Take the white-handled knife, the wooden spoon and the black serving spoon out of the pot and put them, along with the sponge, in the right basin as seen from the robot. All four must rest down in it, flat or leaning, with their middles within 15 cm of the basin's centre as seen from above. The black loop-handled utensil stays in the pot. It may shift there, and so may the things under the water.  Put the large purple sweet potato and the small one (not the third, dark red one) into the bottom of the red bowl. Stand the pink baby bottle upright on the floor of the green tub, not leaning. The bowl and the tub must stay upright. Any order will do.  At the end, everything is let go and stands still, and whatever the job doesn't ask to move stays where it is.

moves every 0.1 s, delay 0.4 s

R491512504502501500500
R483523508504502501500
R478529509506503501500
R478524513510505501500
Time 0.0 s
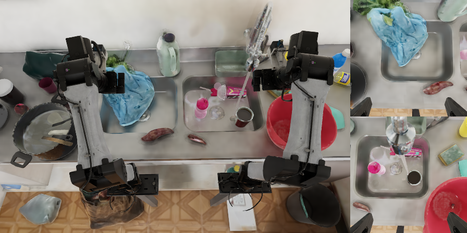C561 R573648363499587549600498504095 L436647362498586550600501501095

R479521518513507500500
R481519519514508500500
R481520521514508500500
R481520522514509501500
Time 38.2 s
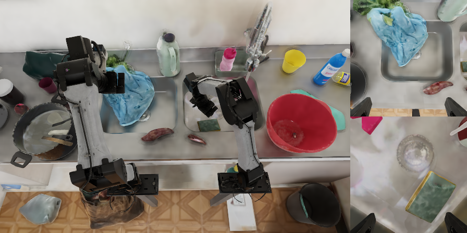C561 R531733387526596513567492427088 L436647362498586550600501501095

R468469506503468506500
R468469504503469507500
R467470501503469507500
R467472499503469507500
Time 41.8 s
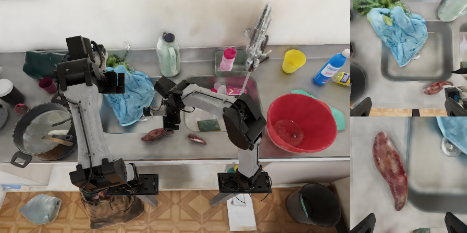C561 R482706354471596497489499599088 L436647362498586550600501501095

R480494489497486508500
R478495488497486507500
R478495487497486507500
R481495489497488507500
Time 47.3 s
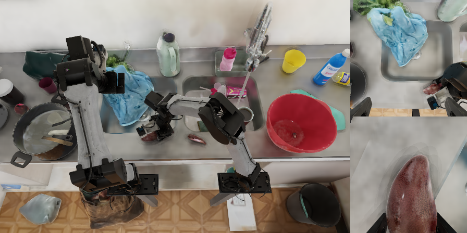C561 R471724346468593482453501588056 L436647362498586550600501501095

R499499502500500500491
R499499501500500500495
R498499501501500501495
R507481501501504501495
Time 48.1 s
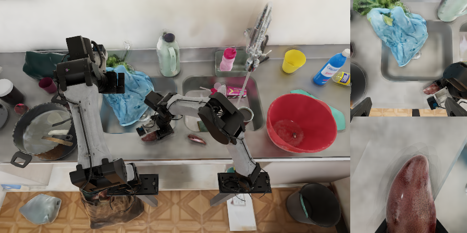C561 R471724346469593482453501588044 L436647362498586550600501501095

R549462500501522500500
R544476499500520499500
R544482498500519499500
R544481499500519500500
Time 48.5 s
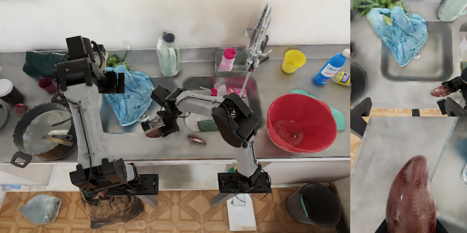C561 R479713346467593486463501593044 L436647362498586550600501501095

R543479500501519501500
R543478500502519501500
R543480499502518500500
R543483498501517500500
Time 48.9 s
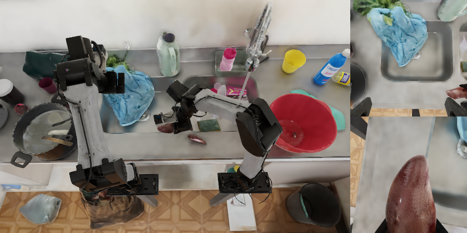C561 R493706347466593491482502598044 L436647362498586550600501501095

R544484498501517500500
R545484497501518499500
R544485495500517499500
R544485495500517499500
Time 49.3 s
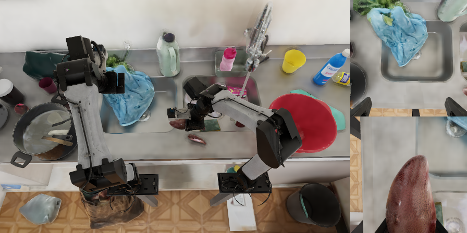C561 R506700347464593498499501600044 L436647362498586550600501501095

R545487495500517499500
R544489494500516499500
R544489493500515499500
R544488493500515499500
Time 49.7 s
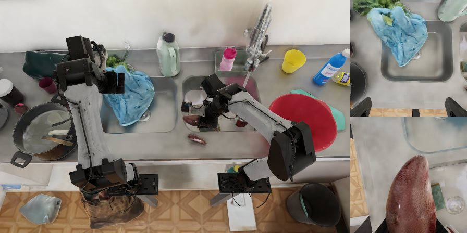C561 R520695348465593505516501599044 L436647362498586550600501501095

R542489492500513499500
R542489492501513500500
R542488492501513500500
R539487493502512500500
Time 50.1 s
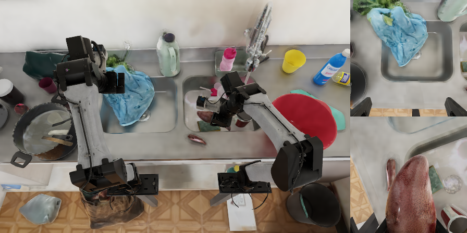C561 R534692349467594511535501594044 L436647362498586550600501501095

R537486494502512500500
R537483496503511501500
R536481498504511501500
R537481497504511501500
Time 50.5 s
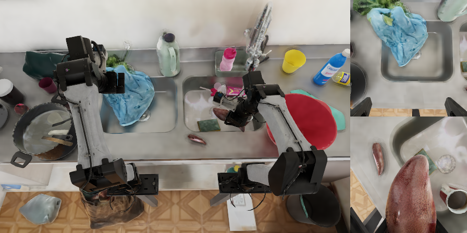C561 R548689349471594515551502586044 L436647362498586550600501501095

R536483497503511501500
R534485497502511501500
R535486498502511501500
R535487498502512501500
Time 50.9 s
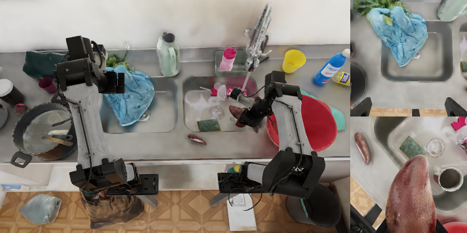C561 R563686349474595520565501576044 L436647362498586550600501501095

R535487498502512501500
R536487498503512501500
R537487498503512501500
R535488499503512501500
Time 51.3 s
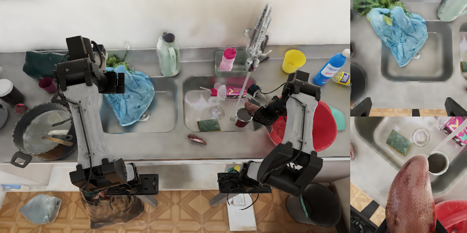C561 R576683349478595524576501565044 L436647362498586550600501501095

R536489499503513501500
R536490499503513501500
R536490499503513501500
R537492499504514501500
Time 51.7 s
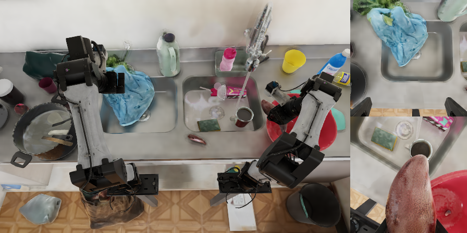C561 R590680348483595527585501552044 L436647362498586550600501501095

R536493499504514501500
R534495499504514501500
R524494502504510500500
R520494503504509500500
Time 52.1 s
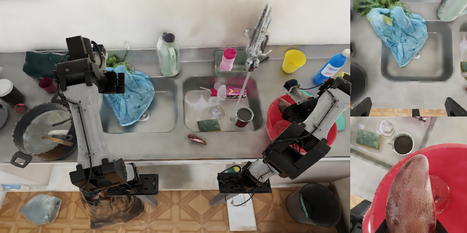C561 R603679348487595530592501539044 L436647362498586550600501501095

R518493503505508499500
R519493502505509499500
R516494502504508499500
R514494503504507499500
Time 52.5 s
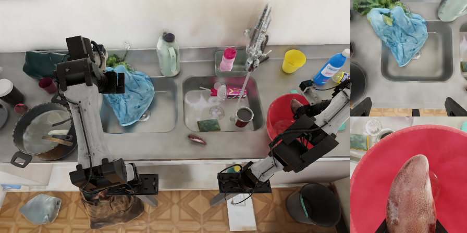C561 R614680347489595531596502528044 L436647362498586550600501501095

R512493504504506499500
R512493503504506499500
R512493503504506499500
R512494503504506499500
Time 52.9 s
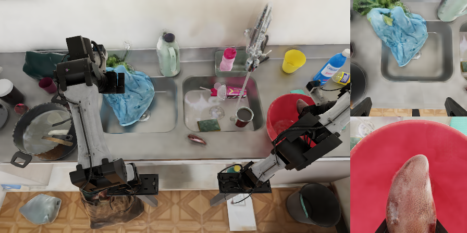C561 R619680346491594532598502521044 L436647362498586550600501501095

R509494503504505500500
R506493503504504499500
R504493503504503499500
R502492503504503499500
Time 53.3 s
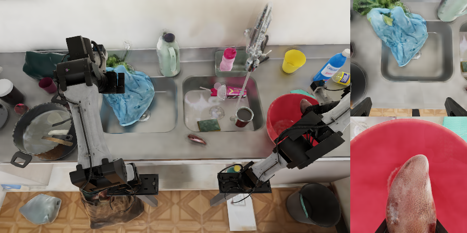C561 R622680346493594533599502517044 L436647362498586550600501501095

R502492503504503499500
R502492503504503499500
R502493503503502499500
R501493502503501499500
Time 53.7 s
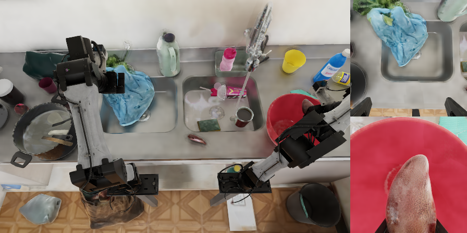C561 R623680346493594533599502516044 L436647362498586550600501501095

R500494501
R499496500
R499497500
R499497500
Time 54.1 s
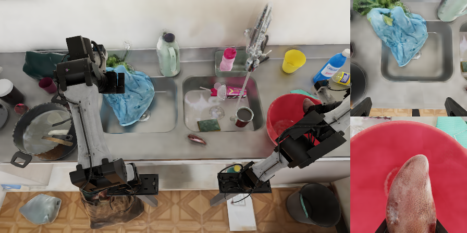C561 R624679347493593535599502514044 L436647362498586550600501501095

R499498500
hold
hold
hold
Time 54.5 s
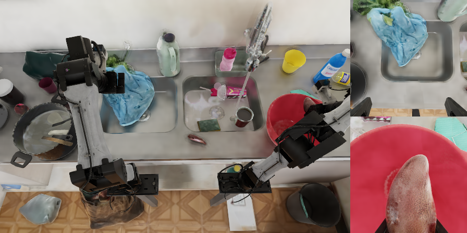C561 R624679347494593536599502513044 L436647362498586550600501501095

hold
R501516500
R502531500
R501539499
R502544499
R506544501
